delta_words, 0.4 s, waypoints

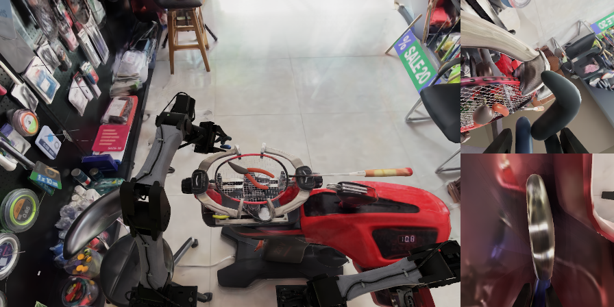R 610 1194 149, 6 99 -10, -100 6 -1, 13. L -37 752 538, 73 66 17, 20 -45 87, 45. Camera 1902, -2 83 55, 100 2 0

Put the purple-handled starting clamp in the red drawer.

R right 4 down 9 away 8 tipaway 2 tipright 1 close 13 L right 12 up 31 near 5 tipaway 3 cw 1 tipright 3 close 45
